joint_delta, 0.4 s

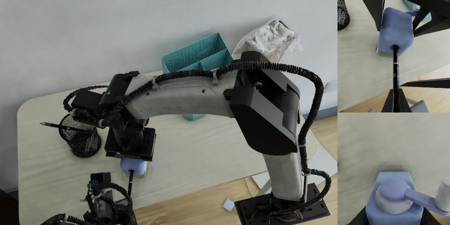R joints 60 114 87 -63 0 80, 189 9 71, 1 -1 -100, -34 -94 0, 56. L joints -99 76 26 -12 -45 -78, 81 44 68, 65 -43 -62, -28 -90 33, 7. Camera -119 1 739, 52 -13 -85, -23 -97 1

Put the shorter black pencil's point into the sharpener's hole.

R512494483507494503489 L500503497512503501493
